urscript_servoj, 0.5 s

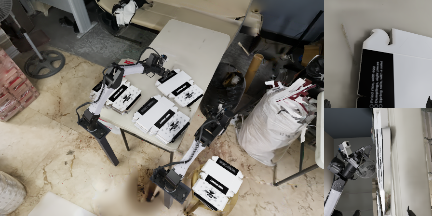R joints -6 152 94 36 -76 70, 555 -207 20, 33 94 -8, -5 -7 -100, 41. L joints -8 142 113 -12 15 -12, 640 178 53, 69 -35 -63, -18 -93 31, 92. Camera -232 -437 1178, 44 33 -83, 60 -80 -1
servoj([-0.1111, 2.6593, 1.6341, 0.6284, -1.3248, 1.2179]) # right
rq_move(142) # right
servoj([-0.1389, 2.4795, 1.9688, -0.2048, 0.2590, -0.2043]) # left
rq_move(0) # left

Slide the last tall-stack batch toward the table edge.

servoj([-0.1077, 2.6775, 1.6419, 0.6346, -1.3221, 1.2148]) # right
rq_move(143) # right
servoj([-0.1463, 2.5005, 1.9516, -0.2048, 0.2733, -0.1930]) # left
